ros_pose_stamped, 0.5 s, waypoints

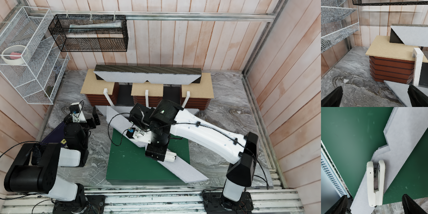R 158 -17 209, 2 6 -100, 96 -27 0, 80. L 376 324 142, 98 16 -11, 16 -99 0, 91. Camera -123 -11 898, 56 -2 -83, -2 -100 1
right_pose: {position: {x: 0.1580, y: -0.0166, z: 0.2093}, orientation: {x: -0.797, y: -0.604, z: -0.025, w: 0.018}}
right_gripper: {position: 0.0796}
left_pose: {position: {x: 0.3759, y: 0.3236, z: 0.1423}, orientation: {x: -0.743, y: -0.061, z: -0.665, w: 0.052}}
left_gripper: {position: 0.0908}

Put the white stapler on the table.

right_pose: {position: {x: 0.1554, y: -0.0317, z: 0.2057}, orientation: {x: -0.802, y: -0.598, z: -0.002, w: -0.002}}
right_gripper: {position: 0.0801}
